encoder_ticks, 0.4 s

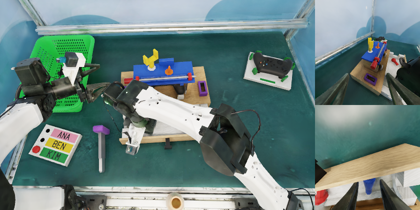R joints 58 138 122 -72 4 -107, 262 92 42, 7 -2 -100, 27 96 0, 45. L joints 10 85 46 8 65 27, 371 216 209, 52 -83 -21, -85 -53 0, 79. Camera 2 6 708, 47 5 -88, 2 -100 -5
2708,3624,3436,1228,2090,834,45,2159,3011,2576,2144,2788,2359,79

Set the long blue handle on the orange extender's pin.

2697,3636,3425,1248,2088,836,44,2159,3011,2576,2144,2788,2359,80
